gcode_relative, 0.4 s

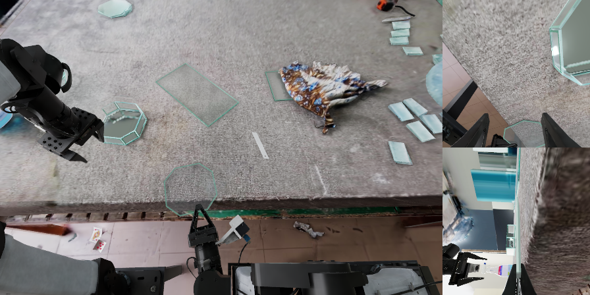R 174 125 9, 98 21 -1, 0 -6 -100, 3. L 302 385 125, -2 0 -100, 91 -42 -2, 60. Camera 59 73 563, 48 -2 -88, -2 -100 1

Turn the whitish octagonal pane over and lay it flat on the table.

T1 G91 G1 X10.8 Y-3.4 Z41.8 A-21.1 B-4.1 C0.0 S0.0
T2 G91 G1 X-0.1 Y0.0 Z2.0 A0.2 B-0.4 C0.0 S59.5
